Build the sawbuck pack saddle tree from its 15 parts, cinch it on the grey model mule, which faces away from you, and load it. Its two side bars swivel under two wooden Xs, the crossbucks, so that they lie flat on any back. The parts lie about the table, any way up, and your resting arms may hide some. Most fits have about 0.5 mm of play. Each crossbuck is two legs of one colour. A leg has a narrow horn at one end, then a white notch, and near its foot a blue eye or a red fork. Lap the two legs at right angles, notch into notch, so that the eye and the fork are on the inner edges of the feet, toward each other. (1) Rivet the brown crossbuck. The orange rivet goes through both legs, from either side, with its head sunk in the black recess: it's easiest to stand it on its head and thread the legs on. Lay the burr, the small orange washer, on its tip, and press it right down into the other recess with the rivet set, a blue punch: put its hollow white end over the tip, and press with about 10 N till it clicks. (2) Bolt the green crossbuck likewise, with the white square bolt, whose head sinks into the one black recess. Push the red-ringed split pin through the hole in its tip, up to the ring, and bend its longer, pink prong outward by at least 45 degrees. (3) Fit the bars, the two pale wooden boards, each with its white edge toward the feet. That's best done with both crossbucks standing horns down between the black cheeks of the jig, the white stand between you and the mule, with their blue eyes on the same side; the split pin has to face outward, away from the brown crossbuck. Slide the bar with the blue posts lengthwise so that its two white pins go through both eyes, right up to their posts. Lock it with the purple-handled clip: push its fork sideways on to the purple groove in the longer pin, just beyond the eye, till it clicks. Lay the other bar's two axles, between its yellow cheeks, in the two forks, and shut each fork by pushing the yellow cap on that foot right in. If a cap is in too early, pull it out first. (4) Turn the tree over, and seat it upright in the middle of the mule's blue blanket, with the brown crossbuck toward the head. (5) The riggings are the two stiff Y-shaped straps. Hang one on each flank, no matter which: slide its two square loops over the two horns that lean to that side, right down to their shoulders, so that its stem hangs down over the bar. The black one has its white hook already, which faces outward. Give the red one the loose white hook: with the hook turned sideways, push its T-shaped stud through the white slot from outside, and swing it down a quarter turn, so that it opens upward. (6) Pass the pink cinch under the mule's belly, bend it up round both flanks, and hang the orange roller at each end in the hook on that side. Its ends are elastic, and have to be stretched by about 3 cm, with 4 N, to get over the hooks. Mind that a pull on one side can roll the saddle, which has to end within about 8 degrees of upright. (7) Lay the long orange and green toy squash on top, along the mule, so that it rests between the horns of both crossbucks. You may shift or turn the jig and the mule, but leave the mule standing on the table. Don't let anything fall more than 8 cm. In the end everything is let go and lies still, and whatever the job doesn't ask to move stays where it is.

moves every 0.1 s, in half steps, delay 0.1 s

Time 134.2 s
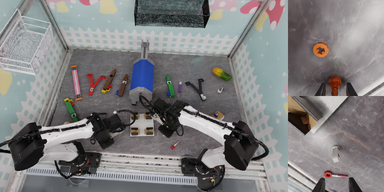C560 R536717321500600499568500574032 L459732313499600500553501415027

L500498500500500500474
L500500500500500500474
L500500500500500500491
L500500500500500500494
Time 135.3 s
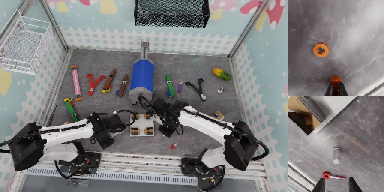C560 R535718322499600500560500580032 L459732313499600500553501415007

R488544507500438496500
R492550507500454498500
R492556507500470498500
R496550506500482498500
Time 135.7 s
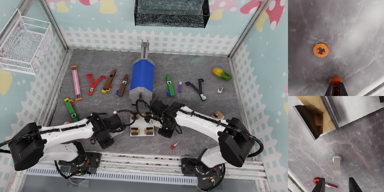C560 R534723322500600500538500592032 L459732313499600500553501415007

R496544506500490500500
R494528506500494500500
R496518504
R498512504
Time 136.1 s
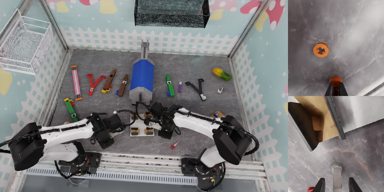C560 R533728323500600501534500594032 L459732313499600500553501415007

R500510500
R502510500
R504510500
R502508500
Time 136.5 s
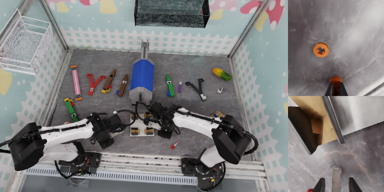C560 R533729323500600501533499594032 L459732313499600500553501415007

R502506500
hold
hold
hold
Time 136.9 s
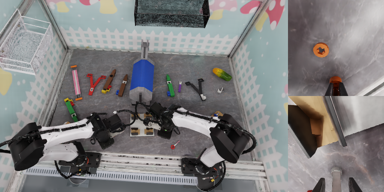C560 R533730323501600500532500595032 L459732313499600500553501415007

R502500500500500500467
R502500500500500500467
R502500498500500500487
R502500498500500500490
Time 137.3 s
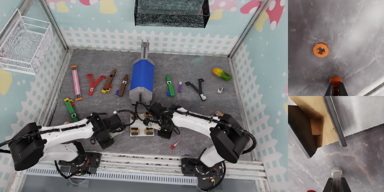C560 R533730323501600500532500595011 L459732313499600500553501415007

R500500498500500500490
R500500500500500500490
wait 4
R502490502 L498488506500496500494
R504478504500504500490 L499478510500494500494
R524466524500514500490 L487464541500472500494
R541452545502526502490 L477452572500452498494
R569452580502540502490 L467456610500434500494
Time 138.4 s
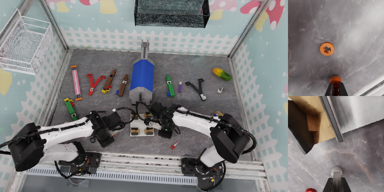C560 R535729324502600499536500593011 L458730316499600500560500420007

R587458598504548502490 L465464629498432502494
R593470608502540502490 L479476642498442502494
R591482608500530500490 L494480651500454498494
R568500588498512500490 L502490654502466498494
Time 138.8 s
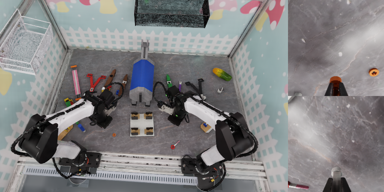C560 R550724340500600501560499580011 L453725338498600498585501447007

R547514569 L502498656504470498494
R521522541 L499512628506476498494
R502524526502494502490 L495520601506482498494
R493516520506496504490 L494526557504488498494
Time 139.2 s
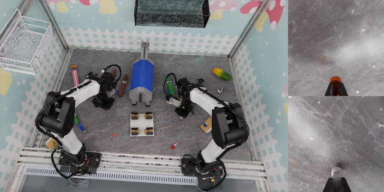C560 R559728349502600497564501577011 L453727361498600498592501461007

R493510515506498504490 L496528534504492498494
R497506508 L497520520504494498494
R496502506 L499516514504496498494
R496500504 L497512508
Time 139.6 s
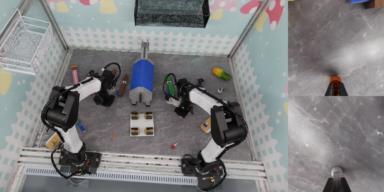C560 R558729351501600500563500578011 L453730366499600500593501463007

R496500502 L494510502
L492508501
L492508499
L492508499
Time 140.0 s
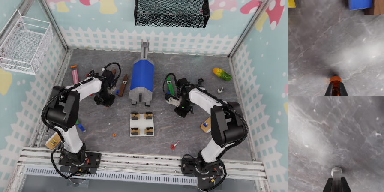C560 R558729351501600500563499578011 L453731367499600501593501463007

L492508499
L494506498
L496504498
hold
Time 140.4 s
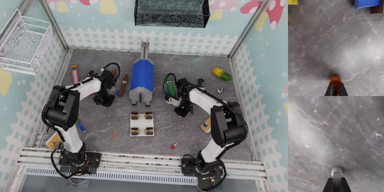C560 R558729351500600500563500578011 L452732367499600500593501464007

hold
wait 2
R500500502500500500516 L500500500500498500516
R500500502500500500516 L500500500500498500516
R500486502500500500514 L500486500500500500513
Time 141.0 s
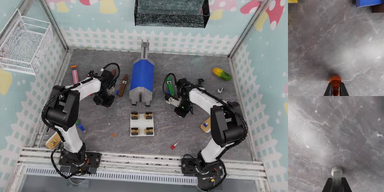C560 R558730351500600500563500578018 L452732366499600500593501464015

R500472502 L500470500
R495444518504508502500 L511444519506498500506
R492418533508514501500 L523418541514496497506
R484406567516534505520 L550410585532492494522
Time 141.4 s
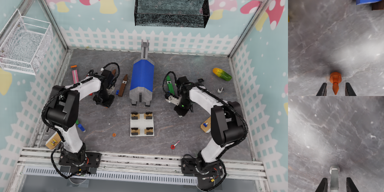C560 R557724354500600502564499577026 L453728368500600501594500466027

R480406594523552509520 L570416610542488491519
R476428616527570512511 L588428622547486489511
R475454630527582516500 L597442632549484489500
R475488634527586520500 L580472613543484489500
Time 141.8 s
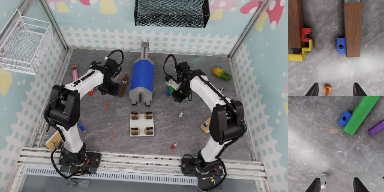C560 R553712370495599516579494562045 L463718382505598518595501470046

R474504646532588526500 L564490594537486489500
R478520626532574524500 L536502564528490492500
R483528607529562520500 L523506547522492495500
R491524573525542512500 L516498533516496497500
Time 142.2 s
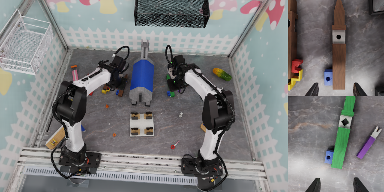C560 R548716387493596526596499529045 L471720393507595530597500476046

R497518550521526509500 L511496521512498499500
R502506534516516503500 L511494517510500501500
R504500524512512501500 L509492513510500501500
R503496522510510499500 L509492513508500501500
